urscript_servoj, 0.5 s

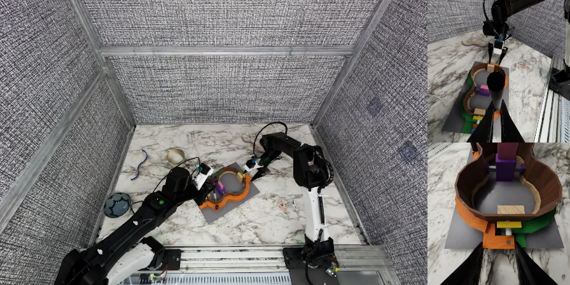R joints 12 136 103 -73 -42 -115, 359 -111 33, -34 62 -71, 86 50 2, 47. L joints -33 55 33 -10 22 1, 226 79 184, 45 -75 -49, -79 -59 18, 8. Camera -127 75 880, 64 -1 -77, -1 -100 0
servoj([0.2052, 2.3734, 1.7943, -1.2806, -0.7320, -2.0128]) # right
rq_move(125) # right
servoj([-0.5758, 0.9592, 0.5805, -0.1711, 0.3890, 0.0158]) # left
rq_move(231) # left

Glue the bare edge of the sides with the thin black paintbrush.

servoj([0.1949, 2.3635, 1.8025, -1.2914, -0.7052, -2.0055]) # right
rq_move(248) # right
servoj([-0.4862, 0.9598, 0.8319, -0.5265, 0.1982, 0.1255]) # left
rq_move(255) # left
